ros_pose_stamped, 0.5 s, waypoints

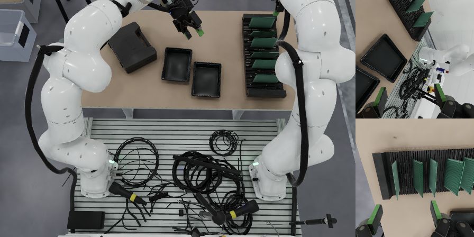R 689 -410 208, -1 0 -100, -100 3 1, 82. L 490 -44 243, -49 -58 -65, -41 -50 76, 82. Camera -215 18 1148, 35 1 -94, 2 -100 -1
right_pose: {position: {x: 0.6891, y: -0.4103, z: 0.2084}, orientation: {x: 0.697, y: -0.717, z: -0.003, w: 0.004}}
right_gripper: {position: 0.0817}
left_pose: {position: {x: 0.4904, y: -0.0444, z: 0.2427}, orientation: {x: 0.854, y: -0.307, z: -0.146, w: 0.394}}
left_gripper: {position: 0.0820}

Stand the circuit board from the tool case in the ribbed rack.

right_pose: {position: {x: 0.6896, y: -0.4097, z: 0.2107}, orientation: {x: 0.697, y: -0.717, z: -0.002, w: 0.002}}
right_gripper: {position: 0.0814}
left_pose: {position: {x: 0.4904, y: -0.0444, z: 0.2426}, orientation: {x: 0.854, y: -0.307, z: -0.146, w: 0.394}}
